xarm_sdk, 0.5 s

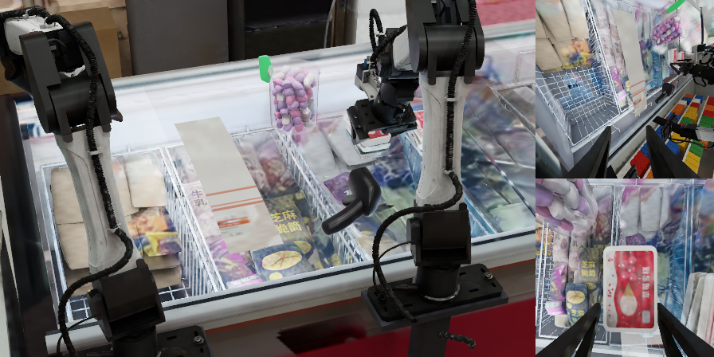R 424 -307 450, 47 4 -88, 6 -100 -1, 72. L 403 194 582, 14 -65 -75, -22 -76 62, 44. Camera -874 312 1351, 78 -25 -58, -30 -95 0
right.set_servo_cartesian([424.0, -307.0, 449.9, -179.2, -28.2, 2.8])
right.set_gripper_position(648)
left.set_servo_cartesian([403.1, 194.0, 581.8, 140.4, -14.4, -4.5])
left.set_gripper_position(397)

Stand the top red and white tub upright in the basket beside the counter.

right.set_servo_cartesian([424.7, -307.8, 452.4, -179.6, -28.2, 2.9])
right.set_gripper_position(556)
left.set_servo_cartesian([405.6, 168.6, 583.7, 140.5, -15.3, -5.3])
